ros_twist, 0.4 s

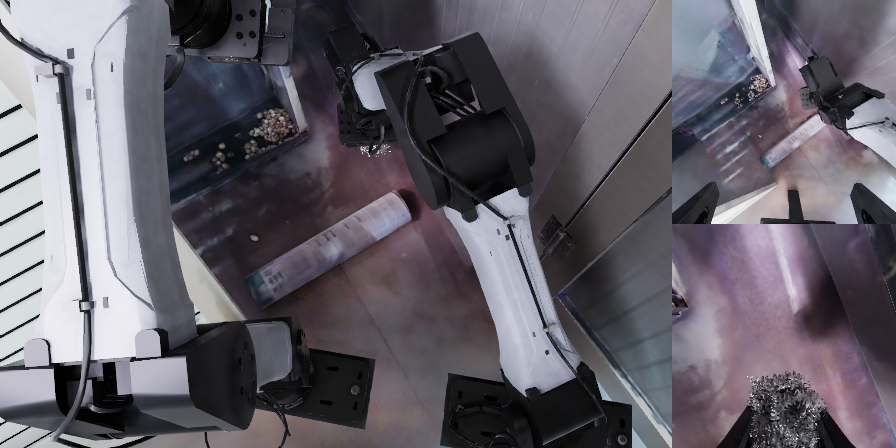R 416 114 106, 25 6 -97, 23 -97 0, 41. L 276 204 502, 45 2 -89, 5 -100 0, 95. Camera -46 1 912, 34 17 -93, 18 -98 -11

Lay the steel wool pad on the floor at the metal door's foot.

right_twist: {linear: {x: 0.135, y: 0.062, z: -0.134}, angular: {x: 0.03, y: 0.01, z: 0.19}}
right_gripper: {position: 0.036}
left_twist: {linear: {x: 0.000, y: 0.000, z: 0.000}, angular: {x: 0.00, y: 0.00, z: 0.00}}
left_gripper: {position: 0.095}
